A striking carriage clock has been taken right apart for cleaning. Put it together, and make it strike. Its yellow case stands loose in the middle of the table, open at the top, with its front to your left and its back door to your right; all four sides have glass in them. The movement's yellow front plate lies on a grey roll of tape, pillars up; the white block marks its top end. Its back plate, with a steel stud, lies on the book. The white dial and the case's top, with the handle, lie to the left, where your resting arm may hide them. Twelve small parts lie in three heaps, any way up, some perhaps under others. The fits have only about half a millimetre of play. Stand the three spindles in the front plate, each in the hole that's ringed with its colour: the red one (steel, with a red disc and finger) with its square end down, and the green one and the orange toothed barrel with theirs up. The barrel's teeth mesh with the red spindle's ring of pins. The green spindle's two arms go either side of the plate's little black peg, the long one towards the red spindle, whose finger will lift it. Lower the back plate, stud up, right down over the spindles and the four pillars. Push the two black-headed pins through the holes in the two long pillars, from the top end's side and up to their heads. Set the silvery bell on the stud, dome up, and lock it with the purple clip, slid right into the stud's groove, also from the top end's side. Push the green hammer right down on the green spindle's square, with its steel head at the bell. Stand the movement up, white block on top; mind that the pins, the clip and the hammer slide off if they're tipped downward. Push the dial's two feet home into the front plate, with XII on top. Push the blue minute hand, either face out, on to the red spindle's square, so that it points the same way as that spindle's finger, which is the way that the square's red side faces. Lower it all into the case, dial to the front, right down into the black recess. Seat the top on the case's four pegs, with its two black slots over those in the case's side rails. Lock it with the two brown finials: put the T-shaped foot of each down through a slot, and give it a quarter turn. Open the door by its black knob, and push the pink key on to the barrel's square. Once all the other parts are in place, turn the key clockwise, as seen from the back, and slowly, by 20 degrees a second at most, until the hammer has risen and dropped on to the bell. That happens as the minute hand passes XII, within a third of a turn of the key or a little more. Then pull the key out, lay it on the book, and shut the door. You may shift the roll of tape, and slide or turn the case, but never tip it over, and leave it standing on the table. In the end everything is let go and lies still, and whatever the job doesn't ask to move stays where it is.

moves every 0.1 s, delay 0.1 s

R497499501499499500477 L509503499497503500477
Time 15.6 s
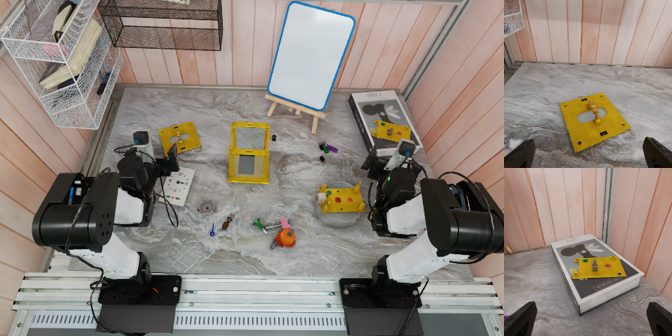C557 R607675379534510593594501465093 L438680384506520598600492496093

R494498502499498500477 L519506498494505500477
R487497504497495500488 L541512491486512502487
R480494506495493500500 L560516485480518503500
R470494508493489500500 L570520469474522506500
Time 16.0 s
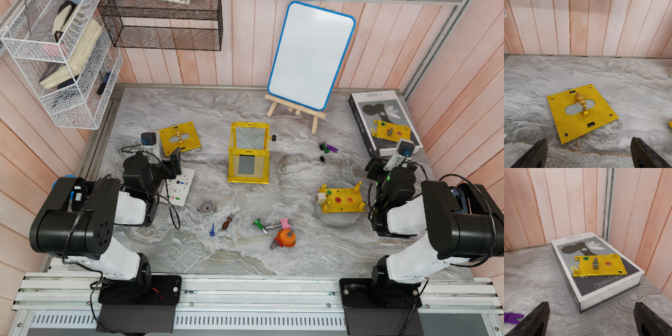C557 R606675379533512594594500467071 L446681382514527595599491488072

R463497509490487500500 L571528455469524510500
R458505506486485499500 L560534435465524515500
R455510504484484499500 L550536423463524519500
R448513499481482498500 L531533410464524523500
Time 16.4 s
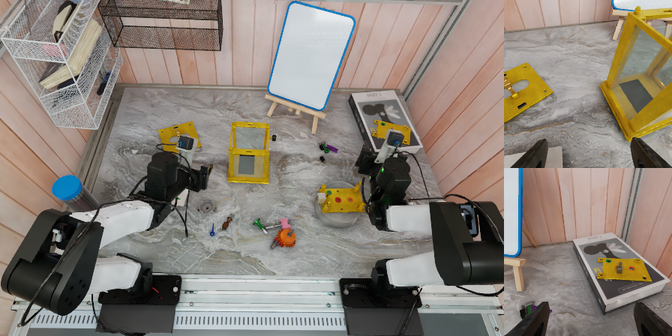C557 R593671382519519596598499481071 L473684366540553575590493458072

R443514495479479497500 L518529402466524525500
R430515485476474495500 L498525402469522527500
R422518475473471494500 L484521405472521528500
R419522459470468492500 L476517426478515524500
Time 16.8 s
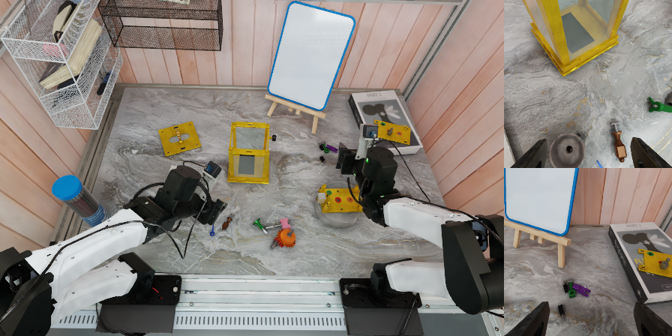C557 R572672381495536593600496507071 L481687338544577546576496436072

R422526447469467490500 L474513444484511520500
R434529432468466487500 L478509467490506515500
R442529422469466485500 L485505482494503510500
R456529412470466483500 L491500493497501506500
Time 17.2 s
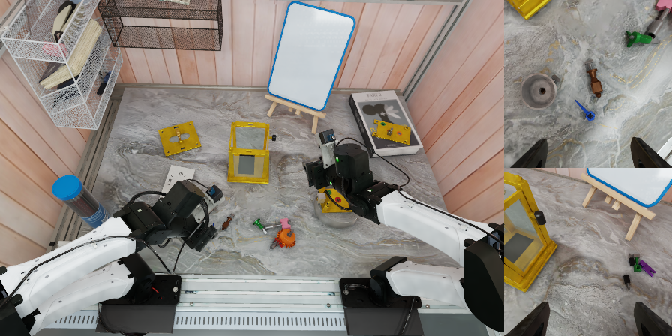C557 R546677365469561573590494543071 L475691325535588532570498429072

R466528406471467482500 L495497498500501503500
R484527407473469482500 L497496500
R496526411475472482500 L498495501
R506522432481479485500 L498497501
